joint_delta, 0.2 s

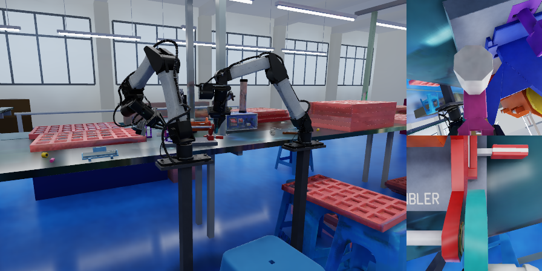R joints 72 122 105 -72 22 88, 190 67 109, 36 -9 -93, -28 -96 -2, 10. L joints 23 106 70 -75 46 -33, 285 300 107, 5 -76 -65, 90 -26 36, 23. Camera -882 649 288, 89 -42 -18, -43 -90 0

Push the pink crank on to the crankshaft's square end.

R499497496497499499490 L491483486524501485477
